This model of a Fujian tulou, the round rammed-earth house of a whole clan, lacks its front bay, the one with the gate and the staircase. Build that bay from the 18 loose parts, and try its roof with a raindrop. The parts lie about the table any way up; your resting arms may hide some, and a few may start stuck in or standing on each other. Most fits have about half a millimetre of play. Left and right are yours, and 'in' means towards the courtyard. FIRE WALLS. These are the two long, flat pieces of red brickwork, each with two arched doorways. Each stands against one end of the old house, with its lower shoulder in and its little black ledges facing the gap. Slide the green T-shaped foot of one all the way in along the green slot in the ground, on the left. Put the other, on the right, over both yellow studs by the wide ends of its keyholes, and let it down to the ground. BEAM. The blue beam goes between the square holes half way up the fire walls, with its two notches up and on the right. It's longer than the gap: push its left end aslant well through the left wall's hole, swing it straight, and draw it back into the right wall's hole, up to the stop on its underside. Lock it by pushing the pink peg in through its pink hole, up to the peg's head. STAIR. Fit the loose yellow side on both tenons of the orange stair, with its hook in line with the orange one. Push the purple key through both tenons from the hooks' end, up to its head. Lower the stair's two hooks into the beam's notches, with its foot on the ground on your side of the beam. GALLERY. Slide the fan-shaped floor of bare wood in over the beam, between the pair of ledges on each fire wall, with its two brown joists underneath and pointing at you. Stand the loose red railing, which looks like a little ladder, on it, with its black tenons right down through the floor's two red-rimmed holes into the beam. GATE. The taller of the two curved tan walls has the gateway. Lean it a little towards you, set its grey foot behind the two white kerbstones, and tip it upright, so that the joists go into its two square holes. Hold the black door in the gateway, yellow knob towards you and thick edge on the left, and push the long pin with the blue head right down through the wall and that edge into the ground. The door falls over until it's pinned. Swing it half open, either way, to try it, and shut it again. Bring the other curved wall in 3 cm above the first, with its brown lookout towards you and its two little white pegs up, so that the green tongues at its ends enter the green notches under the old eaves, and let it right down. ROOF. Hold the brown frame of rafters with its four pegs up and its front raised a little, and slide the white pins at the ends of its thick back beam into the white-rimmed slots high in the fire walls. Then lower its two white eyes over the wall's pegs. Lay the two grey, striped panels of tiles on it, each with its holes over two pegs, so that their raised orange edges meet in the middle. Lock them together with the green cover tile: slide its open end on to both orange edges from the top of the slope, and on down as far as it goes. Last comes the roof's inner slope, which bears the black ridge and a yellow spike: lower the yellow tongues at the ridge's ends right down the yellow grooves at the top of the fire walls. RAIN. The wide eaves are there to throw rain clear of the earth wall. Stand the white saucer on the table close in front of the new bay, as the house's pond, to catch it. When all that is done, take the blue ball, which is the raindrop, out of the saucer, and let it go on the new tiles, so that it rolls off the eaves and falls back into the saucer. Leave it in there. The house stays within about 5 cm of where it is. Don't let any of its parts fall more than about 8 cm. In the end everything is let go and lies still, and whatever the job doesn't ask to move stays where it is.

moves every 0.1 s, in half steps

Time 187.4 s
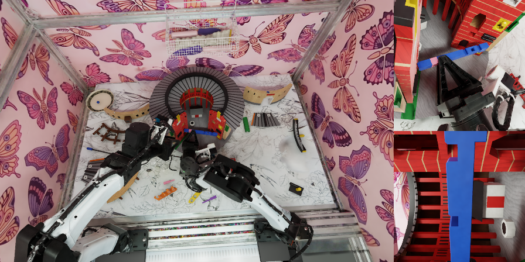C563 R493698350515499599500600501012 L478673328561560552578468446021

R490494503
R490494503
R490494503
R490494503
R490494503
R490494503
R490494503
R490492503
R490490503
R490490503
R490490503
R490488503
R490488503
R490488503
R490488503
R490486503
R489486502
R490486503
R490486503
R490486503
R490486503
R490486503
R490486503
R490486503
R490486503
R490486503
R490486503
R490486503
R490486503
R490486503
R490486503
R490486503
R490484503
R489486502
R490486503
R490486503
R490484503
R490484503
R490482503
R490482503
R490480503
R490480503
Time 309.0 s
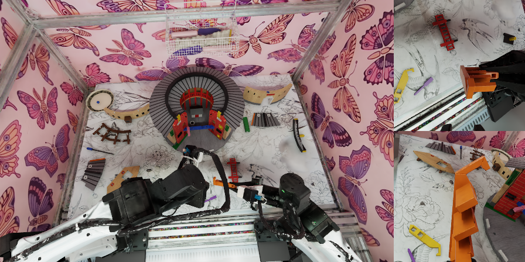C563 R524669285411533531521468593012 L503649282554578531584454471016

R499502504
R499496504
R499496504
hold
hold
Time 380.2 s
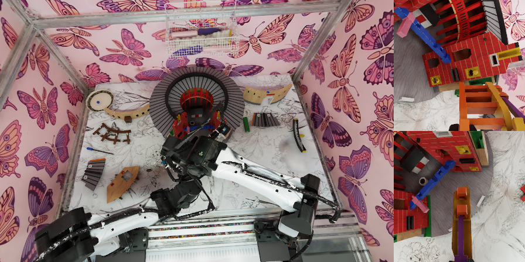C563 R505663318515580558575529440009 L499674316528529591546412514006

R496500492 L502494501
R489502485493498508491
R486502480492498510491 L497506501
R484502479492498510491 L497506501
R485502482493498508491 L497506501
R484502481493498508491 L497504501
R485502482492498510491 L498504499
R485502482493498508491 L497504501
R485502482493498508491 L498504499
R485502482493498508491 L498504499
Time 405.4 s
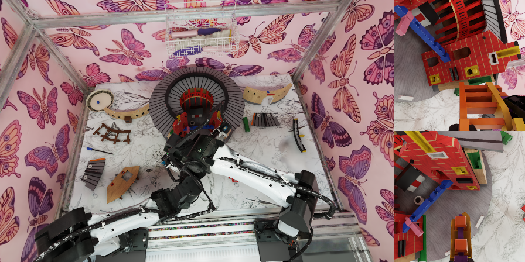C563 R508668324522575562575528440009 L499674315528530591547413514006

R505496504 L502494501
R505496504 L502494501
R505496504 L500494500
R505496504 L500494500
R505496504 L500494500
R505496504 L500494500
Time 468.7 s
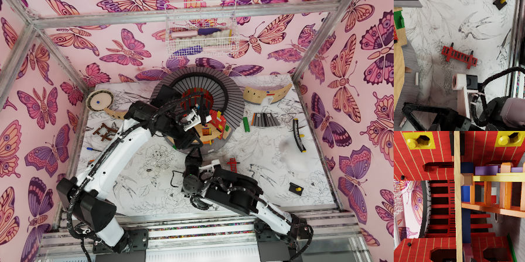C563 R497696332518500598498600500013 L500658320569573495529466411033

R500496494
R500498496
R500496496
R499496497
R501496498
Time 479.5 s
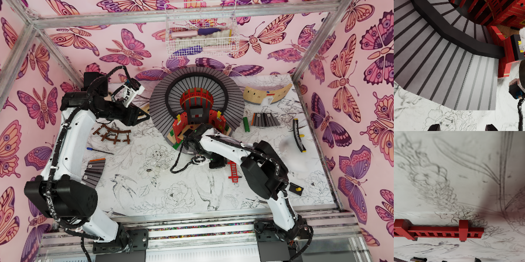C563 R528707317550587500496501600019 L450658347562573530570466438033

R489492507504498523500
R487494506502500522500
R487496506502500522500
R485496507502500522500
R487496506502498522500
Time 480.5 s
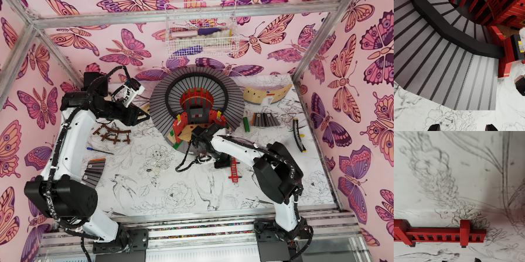C563 R531708317539592500496501600019 L450658347562573530570466438033

R484496509502498522500
R485496507502498522500
R484496509504498523500
R485494507504498523500
R482496513507500522500
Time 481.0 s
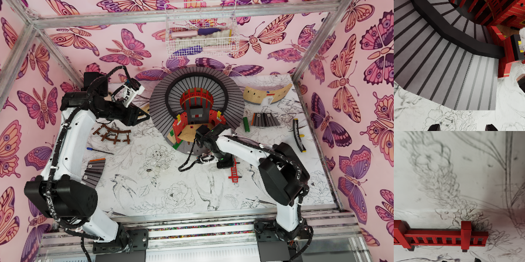C563 R532709317534594500496502600019 L450658347562573530570466438033

R482500515507500522500
R484514513506500519500
R488526510504498517500
R488528510505498515500
R488524510504498512500
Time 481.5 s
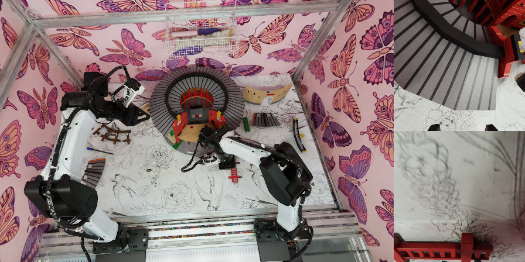C563 R533713317531595500496501600019 L450658347562573530570466438033

R486520510504500512500
R488518510504500512500
R489516507503500510500
R487514506501500509500
R485508507501500509500
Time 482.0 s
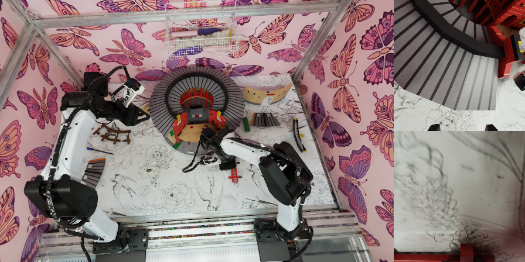C563 R534715317530595501497500600019 L450658347562573530570466438033

R486508508501500509500
R487508506501500509500
R487508506501500509500
R485508505501498509500
R485506505501498509500
R488506504500500506480
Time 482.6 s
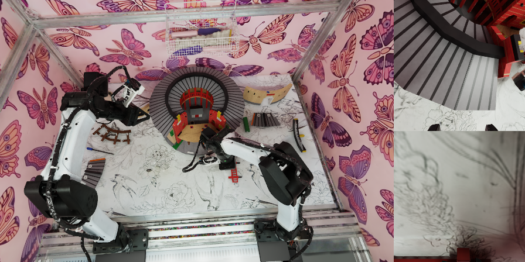C563 R533716318528596501496500600013 L450658347562573530570466438033

R491504501500500504480
R496502500499500504493
R496502500499500502493
R496502500499500502493
R496492499
R499480497
R499464497
R498446499
R497430501
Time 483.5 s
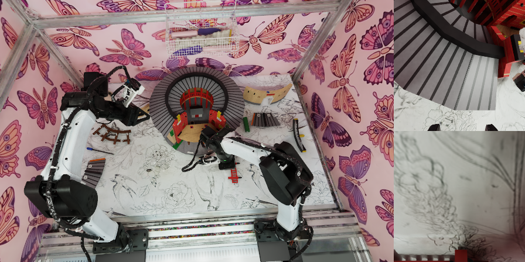C563 R532714318527596500496501600008 L450658347562573530570466438033

R498418506
R503432503
R508452496
R511468493
R510472495
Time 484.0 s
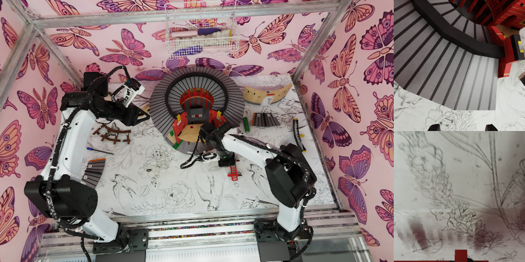C563 R531708318526597500496501600008 L450658347562573530570466438033

R507474498
R506474500
R504476501
R503480503
R503490503
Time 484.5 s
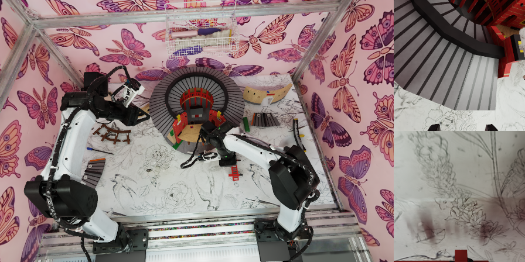C563 R532705318526597500496501600008 L450658347562573530570466438033

R503498503
hold
hold
hold
hold
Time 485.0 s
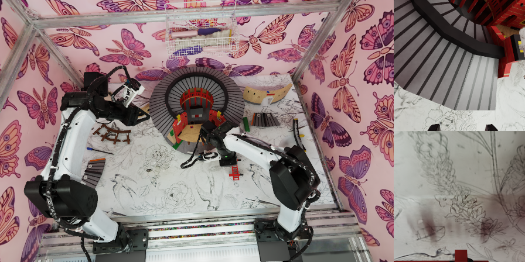C563 R532705318527596500496501600008 L450658347562573530570466438033

R492494504508508507492 L514494509508494501500
R486486508513516516492 L529486519519488501500
R481472512522524526492 L549478516528482500500
R478462513527530531492 L560460516537478499500
R476460512528534534492 L567448515542476496500
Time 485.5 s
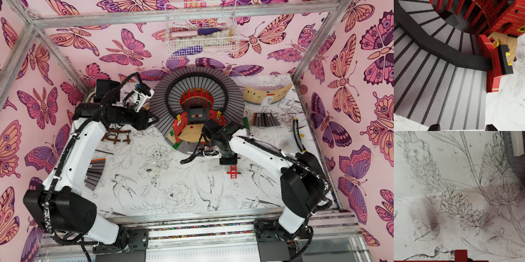C563 R531699320518598510506489599008 L460660345561570537572471437033

R474462514529534537492 L570444518544472495500
R478478509519526529492 L547454524536474496500
R475478510518524530492 L545456521536474496500
R472476511520526531492 L548458520536474494500
R476480508517522528492 L542464514532476495500
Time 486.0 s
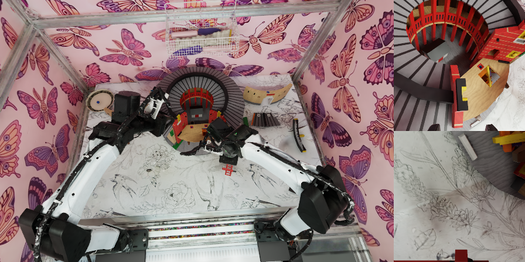C563 R529692321506597522524477594008 L474657343558562553577480439033

R472470511522524532492 L554458505534480494500
R471464515525528535492 L554456505537480493500
R476474512520522531492 L535460509531482492500
R473468515524524533492 L529466509531484492500
R470464518527526536492 L519470511531486490500
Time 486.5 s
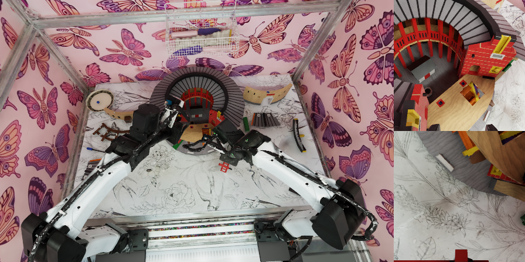C563 R527686322495594534541470586008 L486657339557553562578487439033

R467458520530530539492 L511484506531486490500
R466446523535532543492 L510488502534490489500
R466442528537534544492 L499496504537488486500
R468442529539536544492 L490504505540488485500
R468442533539536544492 L486512503540488485500
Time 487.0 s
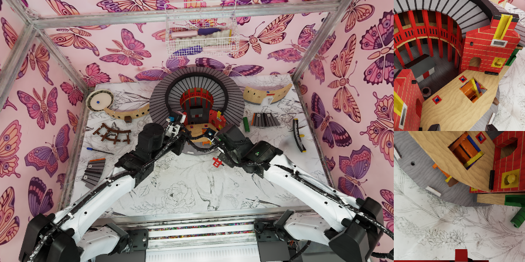C563 R524677323484584552561467572008 L487667335557545569579492440033

R468440535539538544492 L486512503540490485500
R466440539540536547492 L487512501537490488500
R465440542542536548492 L489514500534492489500
R473452537533528538492 L493498508529492492500
R469454544534528540492 L493504508526492493500
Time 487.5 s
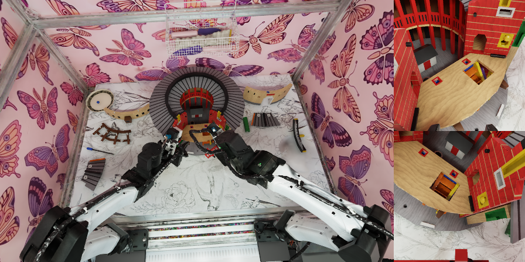C563 R520670327481569569578469553008 L485679331557536574580495441033

R464454551537528544492 L491512507524492494500
R459466559541530550492 L489522502521492495500
R455474569542532552492 L489524500518492496500
R456490577541532550492 L493498508518494496500
R460496579539532549492 L497478514519494494500
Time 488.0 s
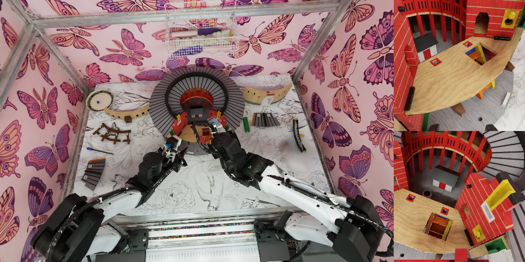C563 R515670336481552583591477535008 L483687328556533576581498441033

R463498576538530546492 L498468516517494496500
R466496573538528546492 L496476516512494496500
R470498568536526541492 L496486511509494499500
R476500559531524537492 L494488511507494498500
R484492543527518531492 L495492509506494500500
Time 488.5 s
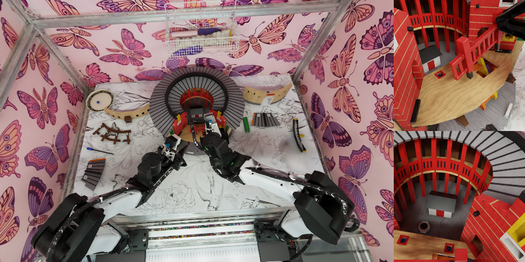C563 R510677346487539591597486520008 L483684330556528578582499442033

R487490534524514528492 L497496507
R489490530521512525492 L499500504
R490500526518512522492
R492504522515510518492
R492498521515510518492
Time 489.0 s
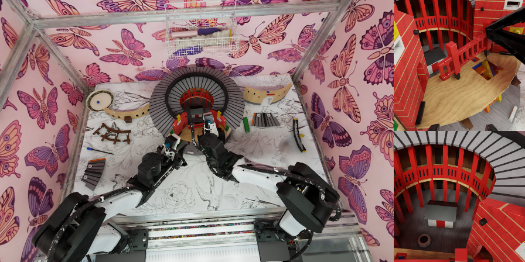C563 R508680350489533594599491514008 L483684331554527580583501444033

R492492521516510519492
R492494521516510519492
R492494522515508518492
R492490521515508518492
R494488517511506517492
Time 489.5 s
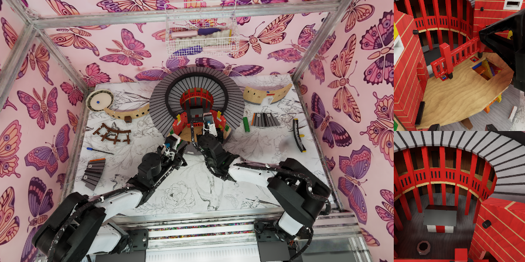C563 R507682352491530595599494511008 L483684331554527580583501444033

R493488512511504515492
R495486509510504514492
R495488509510504512492
R496488509508504512492
R496488509508504512492
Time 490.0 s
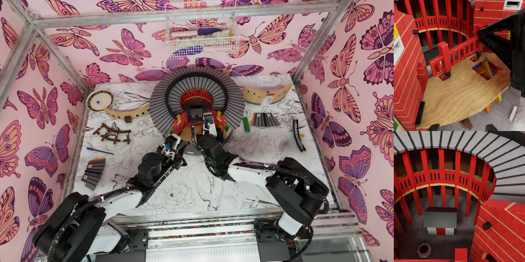C563 R507682353492529595599495510008 L483684331554527580583501444033

R496488509508502512492
R495486507507502509492
R496486505506502507492
R499490504
R499494502
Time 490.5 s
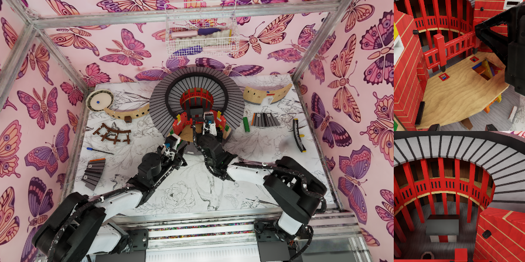C563 R507680354492525597600500508008 L483684331554527580583501444033

hold
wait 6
R501508498
R501512498496500499492
R501514498494498500492
R501516498494498500492
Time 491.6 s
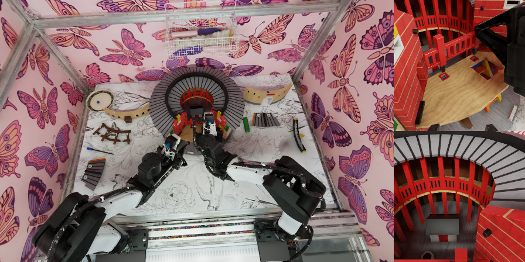C563 R507681354492525596600500508008 L483684330554527580583501444033

R499512497
R499510497
R499508497
R499508497
R499508497
R499508497
R498506499
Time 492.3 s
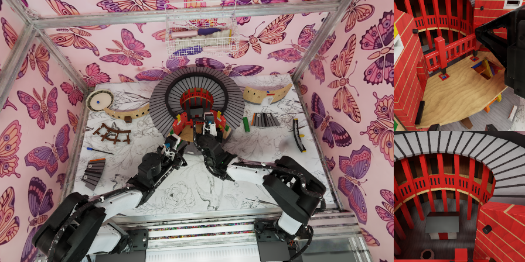C563 R507682353492527596600500508008 L483684330554527580583501444033

R498506499
R498504499
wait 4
R501504498
R501508498
R499512497
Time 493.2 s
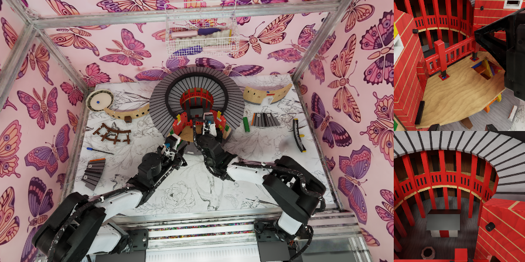C563 R507683353491528596600500509008 L483684330554527580583501444033

R499514497
R499514497
R501512498
R501514498
R501514496
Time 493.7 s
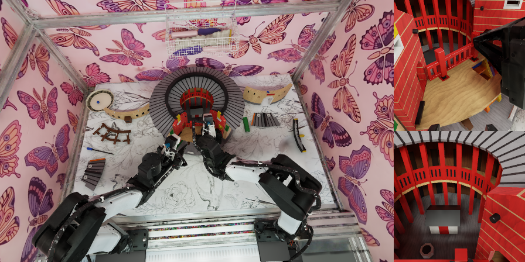C563 R506685354492528596600499509008 L483684330554527580583501444033

R501514496
R501514496
R503512497502500501492
R504514495499500497492
R502516494
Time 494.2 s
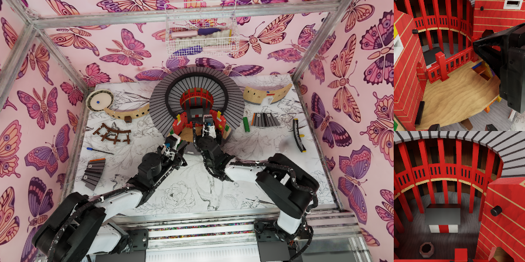C563 R506687354491528596600500509008 L483684331554527580583501444033

R503518493
R504516495
R504518495
R504518495
R503516493
R502510494
R503504497499500497492
R503504499
R503502499500500500492
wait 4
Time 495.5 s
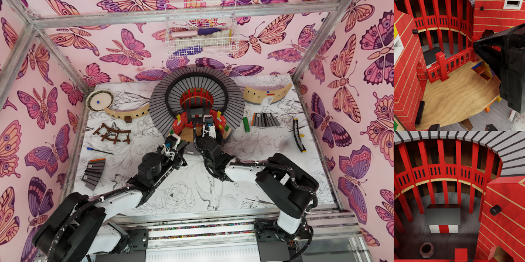C563 R506687354491527596600500509008 L483684331554527580583501444033

R501502498500500500514
R501502498501500498509
R501502498501500498507
hold
R499492502
